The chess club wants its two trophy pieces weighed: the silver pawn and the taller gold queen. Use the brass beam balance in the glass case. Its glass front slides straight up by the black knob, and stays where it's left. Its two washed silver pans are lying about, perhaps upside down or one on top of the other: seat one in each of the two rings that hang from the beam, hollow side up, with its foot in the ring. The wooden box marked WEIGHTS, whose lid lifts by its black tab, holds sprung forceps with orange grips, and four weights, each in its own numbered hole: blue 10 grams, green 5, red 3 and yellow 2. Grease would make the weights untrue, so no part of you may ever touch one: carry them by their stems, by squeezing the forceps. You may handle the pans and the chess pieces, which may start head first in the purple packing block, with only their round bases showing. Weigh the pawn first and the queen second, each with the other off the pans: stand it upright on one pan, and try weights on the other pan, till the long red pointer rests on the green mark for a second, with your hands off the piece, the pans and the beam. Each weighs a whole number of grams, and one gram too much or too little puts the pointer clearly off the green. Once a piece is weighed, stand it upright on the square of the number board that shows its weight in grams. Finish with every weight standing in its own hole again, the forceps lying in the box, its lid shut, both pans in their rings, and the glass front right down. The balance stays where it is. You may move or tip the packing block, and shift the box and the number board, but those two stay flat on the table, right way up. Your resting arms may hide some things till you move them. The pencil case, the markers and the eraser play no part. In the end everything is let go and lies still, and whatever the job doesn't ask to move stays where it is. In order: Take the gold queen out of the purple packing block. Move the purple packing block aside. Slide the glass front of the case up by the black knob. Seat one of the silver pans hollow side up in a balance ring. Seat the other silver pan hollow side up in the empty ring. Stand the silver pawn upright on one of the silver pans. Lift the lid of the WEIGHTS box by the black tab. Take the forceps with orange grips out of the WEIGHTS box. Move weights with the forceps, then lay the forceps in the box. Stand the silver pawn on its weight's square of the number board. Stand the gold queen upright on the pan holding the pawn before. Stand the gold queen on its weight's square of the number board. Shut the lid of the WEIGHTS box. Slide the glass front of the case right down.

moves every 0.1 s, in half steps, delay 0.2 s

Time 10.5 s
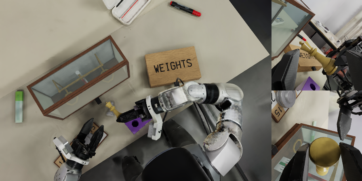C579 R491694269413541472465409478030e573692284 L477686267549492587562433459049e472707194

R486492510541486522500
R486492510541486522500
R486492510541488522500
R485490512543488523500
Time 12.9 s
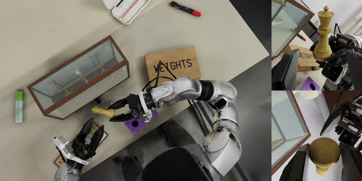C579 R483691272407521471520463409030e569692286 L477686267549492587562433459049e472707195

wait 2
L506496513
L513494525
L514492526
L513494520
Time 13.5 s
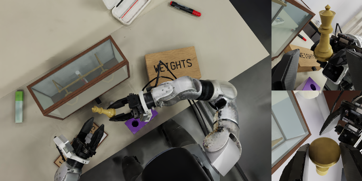C579 R483690272407521472519463409030e569692286 L478686269549493587563434459049e472707196

L512494518
L512494518
L510492514503500499500
L510494514
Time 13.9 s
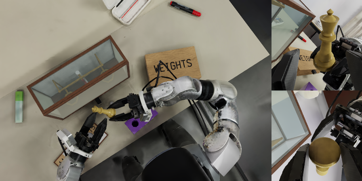C579 R483690272407521472519463409030e569692286 L480685272549493587562433459049e472708199

L510494514
L512494515
L510496511
L506496506502502501494
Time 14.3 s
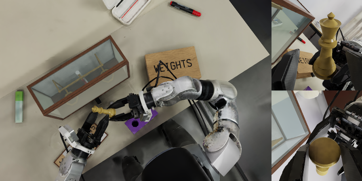C579 R483690272407521472519463409030e569692286 L481685274549492587562433459049e472709201

L503496502502502501494
L502496501502500501488e503504509
L500498500502498501488e505504508
L500498500502500501488
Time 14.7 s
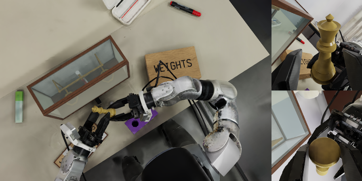C579 R483690272407521472519463409030e569692286 L482684275550491586562433458042e472709202

L500498500501500503488
L502498501500500500488
L500500500500500500488
L503498499500502500488
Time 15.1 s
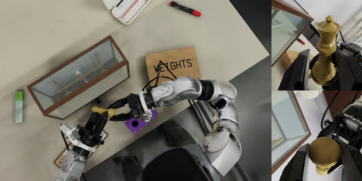C579 R483690272407521472519463409030e569692286 L482684276549492587563434459022e472709203

L500500500500500500490
L500500500500500500494
L500500500500500500494
L500500500500500500494
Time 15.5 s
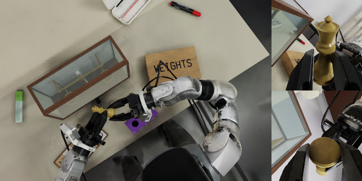C579 R483690273407522472519463409030e569692286 L482684276549491587562434458017e472709203

L500500500500500500504
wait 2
R499500497500500500518
R499500497500500500518
R500502500500500500512
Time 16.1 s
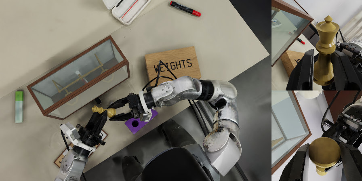C579 R483690273407522472519463409035e569692286 L482684275549492587562434458017e472709203

R500502500
hold
hold
hold
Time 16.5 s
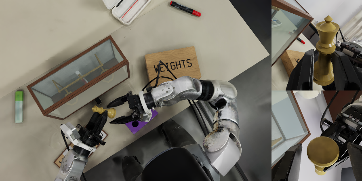C579 R484690272407521471520463409047e570692286 L482684275550492586562434458017e472709203

R527496510
R555490519
R565486518493502496529 L491502487
R553482510486504496529 L481506474499498502500
R532492502478508490517 L458522469498488511500
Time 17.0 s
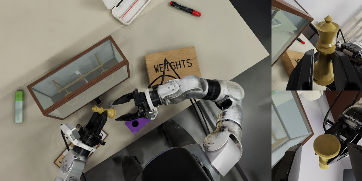C579 R491691275407524473517463409058e575690285 L482684275549491586562434458017e472709202

R520504499471510486500 L442536472495480518500
R511506498475508487500 L448532481495482518500
R511512498474510485500 L443532482495480523500
R512514500471512482500 L438536479495478526500
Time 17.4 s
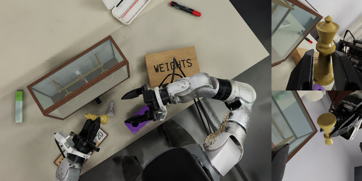C579 R495690275407525474511452413075e580687284 L475688271544495590568436464017e473709197

R510514499472510484500 L441536481495478523500
R508514498472510484500 L438536482495478523500
R509516501470514483500 L434538481495476523500
R509514501472512484500 L438536482493478522500
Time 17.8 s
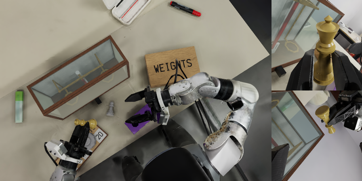C579 R496692275408530476501438422075e582686284 L465695267532503595580446475017e474707192

R510514499470512483500 L436536481495476523500
R511516498469512482500 L433538478494476525500
R510516499473512483500 L439536480495478523500
R510516499472512484500 L438538479494478525500
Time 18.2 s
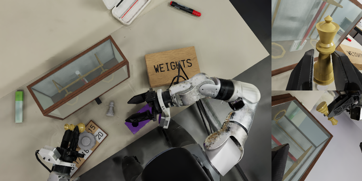C579 R497694275409535478489427432075e583685283 L454701264518509598589456488017e475707189

R511516498470512483500 L434542477494476525500
R509514497472510484500 L443538478493478522500
R509514497470510483500 L441538477493478522500
R511516498469512482500 L437542476492478523500
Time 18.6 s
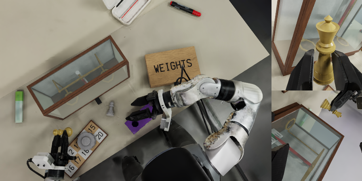C579 R499696275410539479479420444075e584684283 L445707261505513599594466500017e477707188

R510512499472512484500 L443540478491480521500
R510514499472512484500 L440540478492478523500
R510514495470512483500 L437540476493476526500
R510514495473510483500 L443536478493480522500
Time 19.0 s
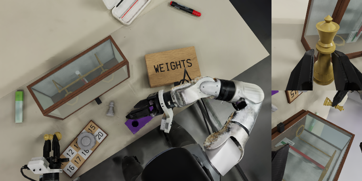C579 R500698275413543478468414460075e584683283 L434714258489516598597479514017e478708189

R510514495470510483500 L441538477492478523500
R511516498469512482500 L437540476492478523500
R510514499474512485500 L445536479491480521500
R512516500471514482500 L468524484492488512500
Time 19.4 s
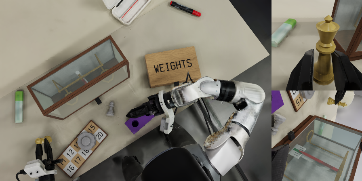C579 R501699274415548476458413476075e585683283 L424720254474516595596492527017e477709191

R512518496465514480500 L489512491496496507500
R513520494460516477500 L498504496
R513520494459516476500
R515522495459516476500
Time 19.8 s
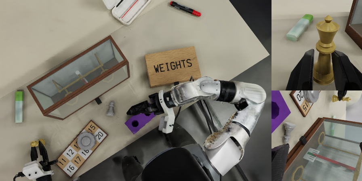C579 R502701274418552475449415492075e585683282 L420724253469517593595497532017e477710193

R515520495459518476500
R516520498459518476500
R516520498459518476500
R515520495459516476500
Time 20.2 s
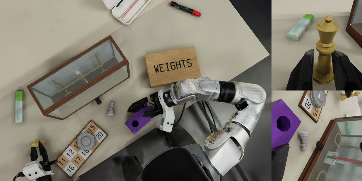C579 R504705274423557471437425520075e585683282 L420724253468517593595498532017e477710193

R516522498459518476500
R516522498459518476500
R514520497459518476500
R514520497459518476500
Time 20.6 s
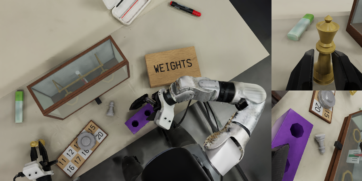C579 R507708273428559464431441542075e585683282 L420724252468517593595498532017e476710193

R512518496459518476500
R512516496459518478500
R512516496459518478500
R508510498472512484500
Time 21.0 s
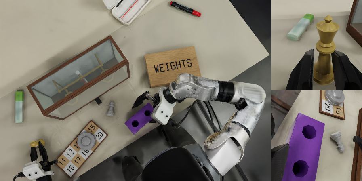C579 R509711273432560458429463560075e585683282 L420724252468517593595498532017e476709193

R509512497474512485500
R509512497472512484500
R507510497474512485500
R508512498472512484500
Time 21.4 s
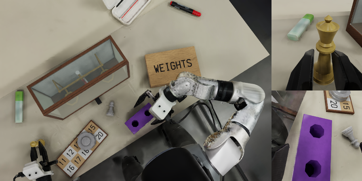C579 R510713273435559453432480570075e585683282 L420724252468517593595498532017e476709193

R508512498470512483500
R508510498475510487500
R504504498484506492500
R501500498494502498500
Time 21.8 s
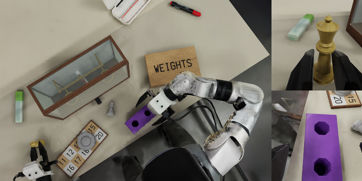C579 R511715272436558448436498577075e584684282 L420724252468517593595498532017e476709193

hold
hold
hold
R494518498 L496514507
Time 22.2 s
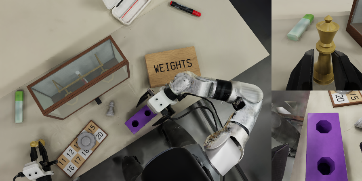C579 R511715272437557448437501577075e584685282 L420724252468517593595499532017e476710194

R489534495 L493526515
R488538497 L493532515
R491536499 L498532511
R492532497 L500528507
R492530497 L500524507
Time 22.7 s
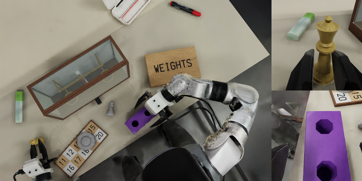C579 R510720271437556446436502577075e582688282 L418726254468517593595499532017e475710196

R495524497 L501520506
R498518499 L501514506
R499514497 L504512505
R497516498 L504514505
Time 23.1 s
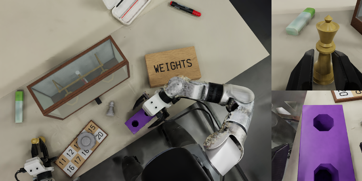C579 R508724271437556447436501577075e581690282 L418729255468517593595500532017e474710198

R496518495 L505518503
R496518495 L505520503
R499512497501498498494 L505518503
R499506497501498498494 L506518502496500495500
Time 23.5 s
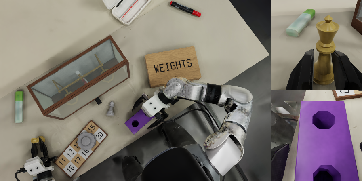C579 R507726270437556447436501577075e580692281 L418729255468515594595501532017e474710199

R501504498501498498488 L506518502496500495500
R498502499502500501488 L506518502497500493500
R500500500502500501488 L506518502497500493500
R500500500502500501488 L506518502497500493500
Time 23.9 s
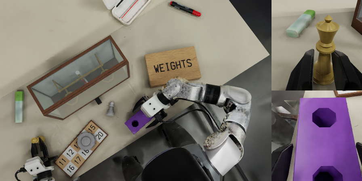C579 R507727270437557447436502577064e580692281 L418729256468515594595501532017e474710199

R500500500500498500488 L506516499497500493500
R500500500500500500488 L504514498496500495500
R500500500500500500488 L504514498
R500500500502500501494 L504512498
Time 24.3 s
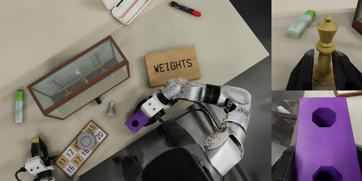C579 R507727270437557447436501577050e580692281 L418729256468514594595501533017e474710200

R500500500500500500494 L504512498
R501500498500500500494 L504512498498500496516
R501500498500500500504 L504512498498500496516
L503502499500500500511
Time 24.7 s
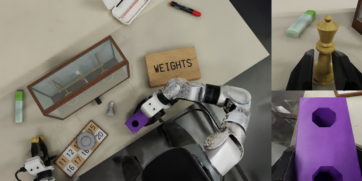C579 R507727270437557447436501577050e580692281 L418730256468516593595500533019e474710200

L494488501
L494488501
L496488502
L496490502
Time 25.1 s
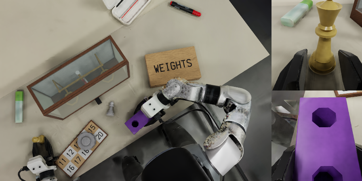C579 R507727270437557447436501577050e580692281 L419733255469519593595498532032e474710199

L496490502
L497494501
L497496501
L498496499
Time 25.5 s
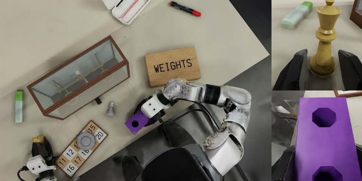C579 R507727270437557447436501577050e580692281 L419732256469519593595499532032e474710199

hold
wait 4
R501470503 L509496475
R501440503 L516490449
R497440501 L514488459
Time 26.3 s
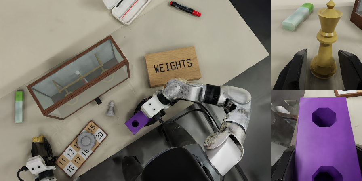C579 R508727270437558448437501577050e580691281 L419732254469518593595499532032e475710198

R506438506500506504500 L523472465501506503508
R524444522501516498500 L533464460497508505508
R526450526502516497500 L534468458494508506500
R526452526501518498500 L537456469493512507500
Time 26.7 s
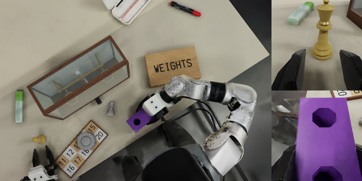C579 R512719273438561452441503581050e583686282 L423730245470520593595501531039e479709190

R532458532501522498500 L542450468489514510500
R543460544505528496500 L549446460486516510500
R542456546504528500500 L555442466485516509500
R542454549505528503500 L554440471483516508500
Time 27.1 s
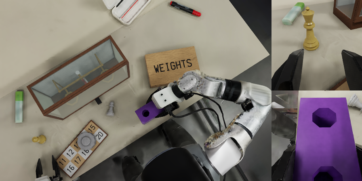C579 R518715278436566460451506587050e590678280 L430724239475525594597507524040e483706181

R539452551507526504500 L555440474483516508500
R539452558509528508500 L556442484480514506500
R540452564511530512500 L558446492476512504500
R538450567513528513500 L556448498477510502500
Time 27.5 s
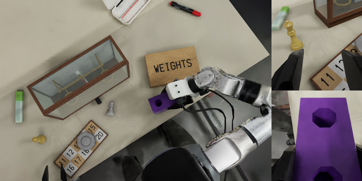C579 R529712285435570472468508594050e596667274 L440714234485534593598513511040e487698171

R538448574517528514500 L548460514476504497500
R553464572515530510500 L543468530474498493500
R560474565509532508500 L540478538473496490500
R563480564508532510500 L535492546475490487500
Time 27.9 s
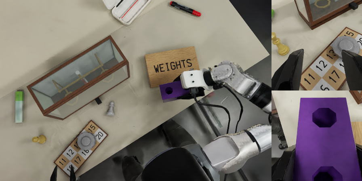C579 R539707295428568488487504599050e601667266 L451705237492548587599514501040e485688166

R563484564508532510500 L526502555476486485500
R564488563507532512500 L524510558478484483500
R564492560508532510500 L524526556481482481500
R565496558507532512500 L524536556487478480500
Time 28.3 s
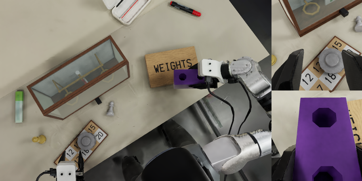C579 R550706304424565503506502600050e603671261 L458702249492559581599510502040e473683171

R568500558506532509500 L521540559492476483500
R568504558506532509500 L522542562500476486500
R568512558505532508500 L520548561505474489500
R567516555505532508500 L519552560508472491500
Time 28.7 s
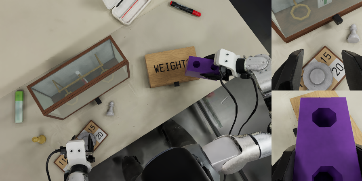C579 R560707312424562517522501597050e604674259 L463706259491563577600505508040e463680181

R569520556503532507500 L519562555510474495500
R569524552503532507500 L522570550511476498500
R569526552502532504500 L515568547514476504500
R568534549501532503500 L509558546517476511500
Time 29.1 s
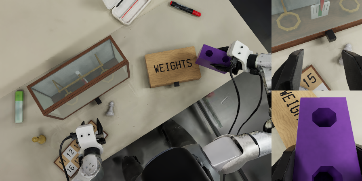C579 R572711322426559534542501591050e602679261 L470714272484557581598497522040e460688192

R565534547502530501500 L503550543517478514500
R558536540502526501500 L501540539517480514500e539556528
R548528529500520500500 L499530531514484511500
R531530518500512500500 L498516518508490510500
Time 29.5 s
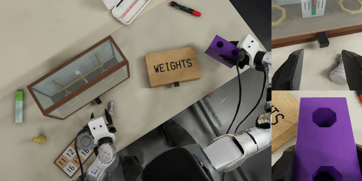C579 R582717330433557547558502582050e600683265 L473723280473548583594497533040e466703198

R518530509501506498500 L495502508505496508500
R509530504 L494496506504498505500
R507522504 L495496504
R507514504 L495496504
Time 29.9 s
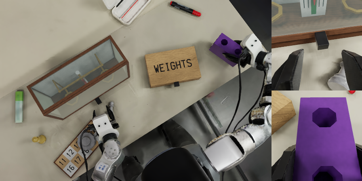C579 R586723332435558550563503578050e597686268 L473726281468545583593499536040e469706200

R503512502 L497496505
R502512501 L496498502
R501512503
R501512503
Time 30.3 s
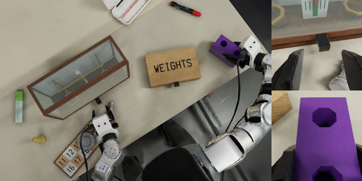C579 R586726333436558550563503578050e595687270 L473726282467544584593499537040e469706200

R502508501
R502504501501500498522
R500502500500500500522
R501502498498500499515
